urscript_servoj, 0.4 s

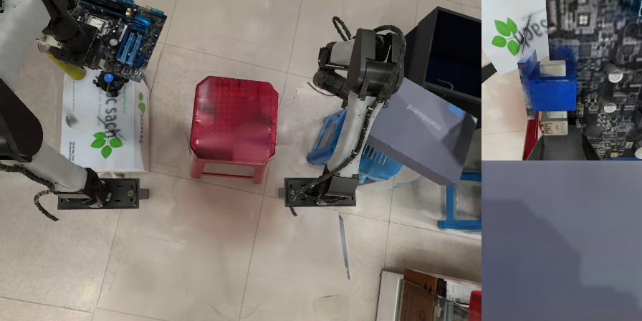R joints -6 146 80 -86 71 63, 259 -499 13, -39 -91 -15, -5 -15 99, 58. L joints -2 104 83 -69 -1 -73, 333 304 106, -1 1 -100, 95 -32 -1, 27. Camera -5 -12 808, 12 -8 -99, -1 -100 8
servoj([-0.1053, 2.5471, 1.3878, -1.5027, 1.2379, 1.0984]) # right
rq_move(98) # right
servoj([-0.0280, 1.8209, 1.4501, -1.2095, -0.0129, -1.2730]) # left
rq_move(182) # left

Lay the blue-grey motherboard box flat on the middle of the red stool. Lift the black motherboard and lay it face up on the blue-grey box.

servoj([-0.1037, 2.5507, 1.3914, -1.4995, 1.2283, 1.0972]) # right
rq_move(209) # right
servoj([-0.0280, 1.8209, 1.4457, -1.2094, -0.0129, -1.2730]) # left
rq_move(255) # left
